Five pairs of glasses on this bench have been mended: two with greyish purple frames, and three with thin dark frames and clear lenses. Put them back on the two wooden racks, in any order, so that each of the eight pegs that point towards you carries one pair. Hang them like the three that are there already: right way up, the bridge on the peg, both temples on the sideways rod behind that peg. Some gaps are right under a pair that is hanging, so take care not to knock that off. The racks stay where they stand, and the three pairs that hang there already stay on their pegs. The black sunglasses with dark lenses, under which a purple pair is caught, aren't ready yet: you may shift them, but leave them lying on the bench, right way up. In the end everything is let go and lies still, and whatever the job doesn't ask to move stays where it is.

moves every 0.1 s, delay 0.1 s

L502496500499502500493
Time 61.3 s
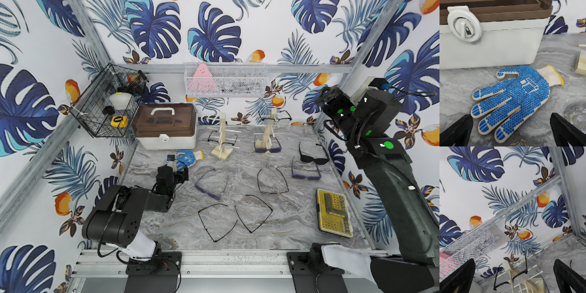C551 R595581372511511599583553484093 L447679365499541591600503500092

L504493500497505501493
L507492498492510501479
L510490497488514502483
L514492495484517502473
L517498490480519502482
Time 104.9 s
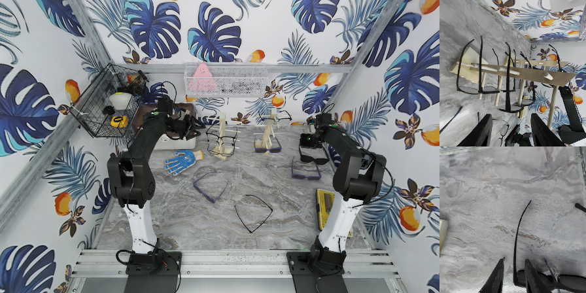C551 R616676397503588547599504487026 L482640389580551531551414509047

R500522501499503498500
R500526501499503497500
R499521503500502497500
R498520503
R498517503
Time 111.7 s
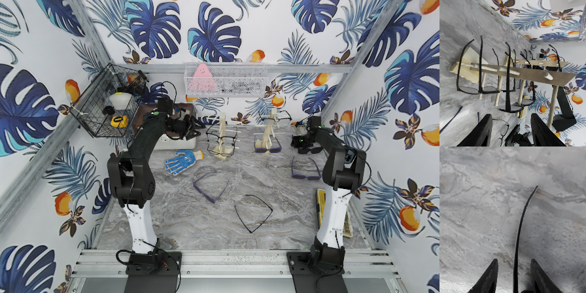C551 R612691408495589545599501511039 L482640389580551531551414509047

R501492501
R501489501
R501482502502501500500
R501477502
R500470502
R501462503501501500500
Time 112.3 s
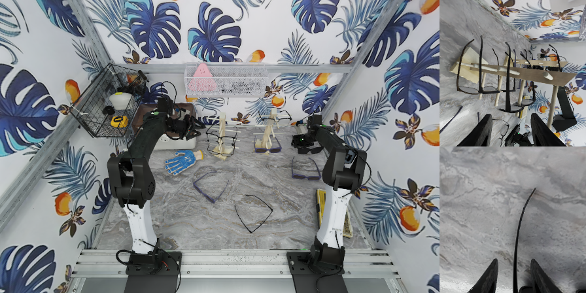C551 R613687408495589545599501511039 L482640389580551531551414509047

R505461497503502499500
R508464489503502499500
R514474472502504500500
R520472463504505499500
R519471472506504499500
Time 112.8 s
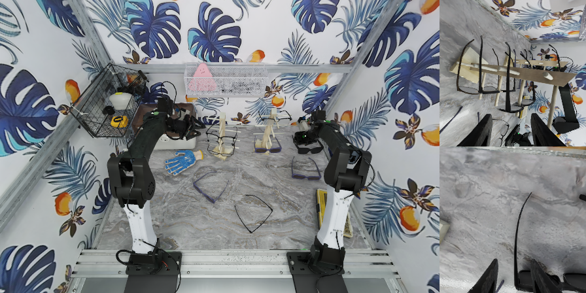C551 R613681404495589544599501510039 L482640389580551531551414509047

R524468477510505498495
R524470478511505498495
R522474469509505498500
R524472468510505498500
R525470469511505498500
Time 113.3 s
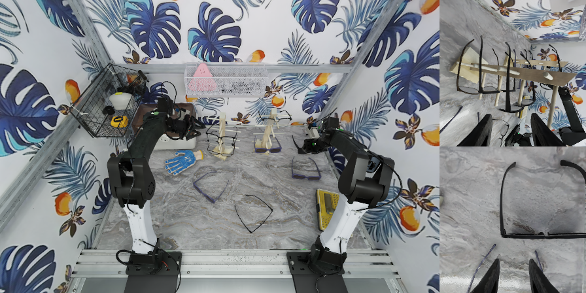C551 R620677388498589546600501503035 L482640389580551531551414509047

R525471468511504498500
R524475467510504498500
R523479467509504498500
R520482470508503498500
R517487476507502498494
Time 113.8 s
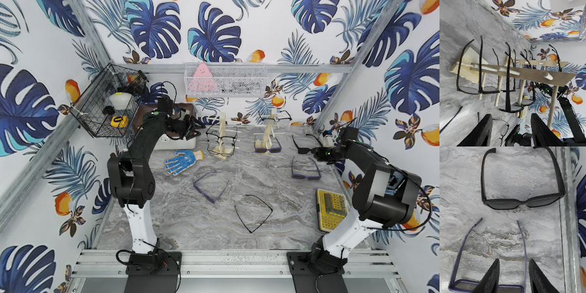C551 R629673372501586550600501496035 L482640389580551531551414509047

R513492481506502498494
R510495485506501498500
R507493491505501498500
R506493497506500498500
R505493501506500497500
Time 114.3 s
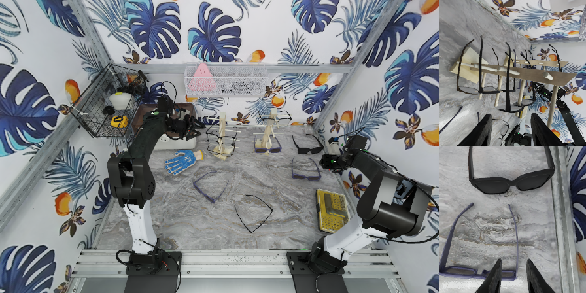C551 R631675366501586551600502494030 L482640389580551531551414509047

R504496500505500498500
R505497500504500498500
R505498500504500498500
R505501500504501498500
R504504499503501499500
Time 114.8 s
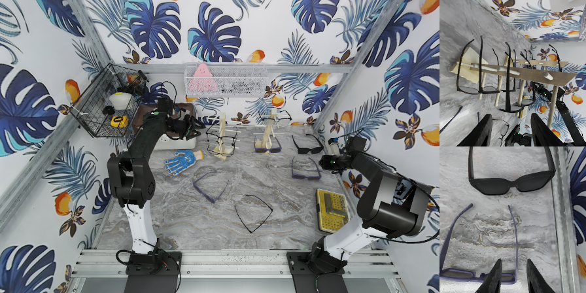C551 R631677367502585552600501495030 L482640389580551531551414509047

R504501499503501499500
R505498500503501499500
R505498500
R504498499
R504499499
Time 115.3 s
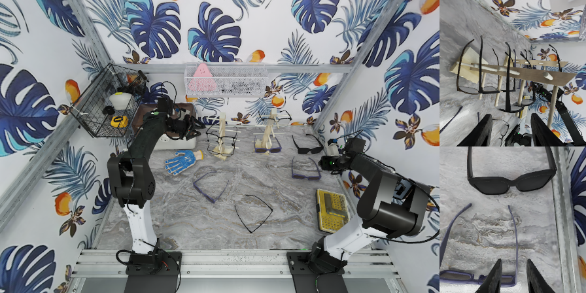C551 R631678367502585553600501495030 L482640389580551531551414509047

R504499499
R504498499
R503497499
R501496500
R500496500
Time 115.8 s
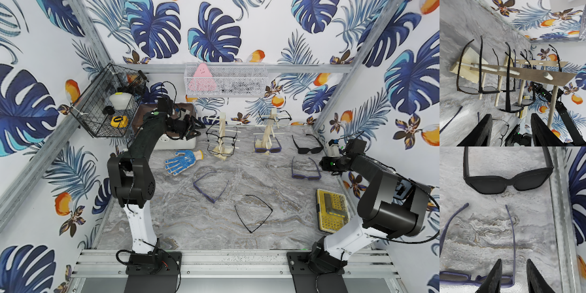C551 R632678366502584553600501494030 L482640389580551531551414509047

R499496500
R500496500
R500496500
R500496500
R500498500
hold
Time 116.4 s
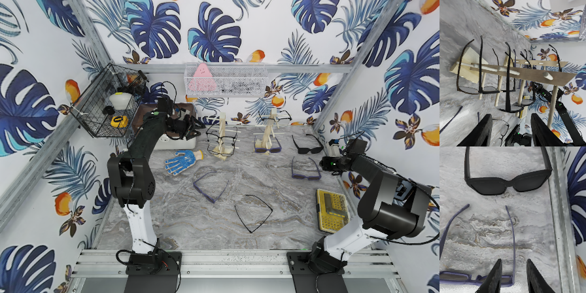C551 R632677366503584554600501494030 L482640389580551531551414509047

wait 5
R499507500
R499514500499501501500
R499523500
R499528501
R500530502
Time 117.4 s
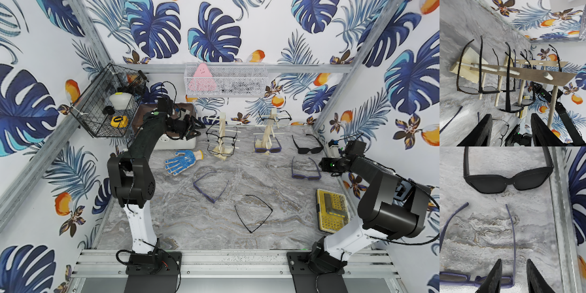C551 R632680366503584555600500494030 L482640389580551531551414509047

R500529503
R501525503
R501521503500501500500
R500520502
R500521501
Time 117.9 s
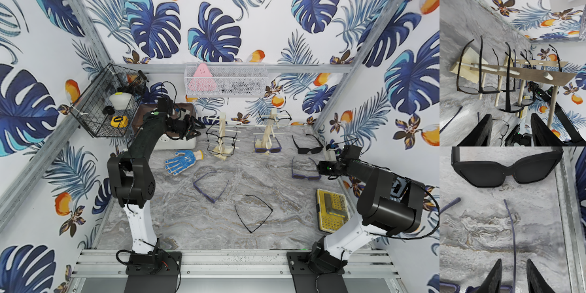C551 R632686366503583555600500494030 L482640389580551531551414509047

R500521501
R500521501
R499520500
R500517500
R499514499
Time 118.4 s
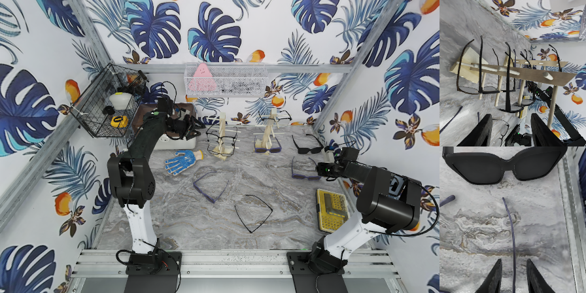C551 R632689366504583556600500494030 L482640389580551531551414509047

R499513500
R499513499
R499513499
R499512498
R500507499
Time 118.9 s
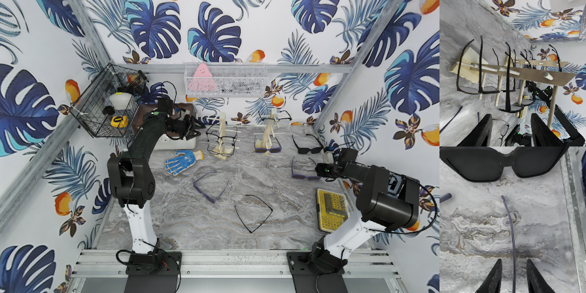C551 R632691366503583555600500494030 L482640389580551531551414509047

R501503499
hold
hold
hold
R500500500500500499470
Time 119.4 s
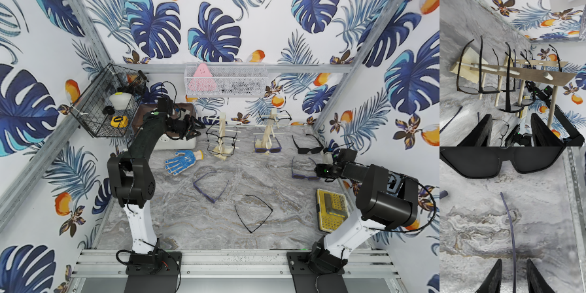C551 R632692366503584554600501493030 L482640389580551531551414509047

R500500500500500500470
R500500499500500500490
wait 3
R500486502501499499498
R501473503503499499498
R500459503503499499498
